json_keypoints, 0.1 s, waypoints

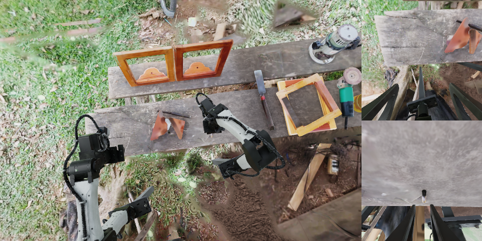R 218 -244 44, -20 6 -98, -28 -96 0, 28. L 294 228 229, 23 -13 -96, -30 -95 6, 94. Camera 154 -36 1093, 17 -7 -98, -38 -92 0
{"right": {"points": [241.9, -251.7, 161.2, 224.7, -221.1, 43.9, 211.4, -267.5, 43.7]}, "left": {"points": [266.9, 243.1, 344.6, 277.2, 173.3, 232.0, 311.5, 281.8, 225.6]}}

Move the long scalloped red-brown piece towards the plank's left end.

{"right": {"points": [242.8, -255.3, 215.1, 225.0, -225.0, 97.7, 211.7, -272.5, 97.8]}, "left": {"points": [293.8, 188.8, 305.2, 288.7, 114.4, 195.2, 335.3, 217.6, 182.3]}}
